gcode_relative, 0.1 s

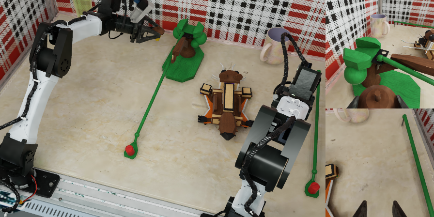R 401 -393 131, 75 -8 -65, -12 -99 -2, 31. L 589 78 137, 29 -92 -27, -95 -31 1, 45. Camera -397 -216 952, 62 17 -77, 27 -96 0

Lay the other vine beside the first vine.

T1 G91 G1 X0.7 Y-20.7 Z-10.7 A0.1 B0.4 C0.4 S31.8
T2 G91 G1 X0.0 Y0.0 Z0.0 A0.0 B0.0 C0.0 S0.0
